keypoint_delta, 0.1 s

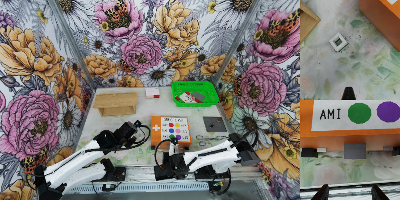R 120 754 229, 1 80 60, 100 4 -6, 57. L -116 713 327, 16 82 55, 75 27 -61, 0. Camera 881, 0 76 65, 100 0 0

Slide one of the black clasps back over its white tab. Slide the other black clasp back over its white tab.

R520487492496501500506491512 L526516483496489517498485517
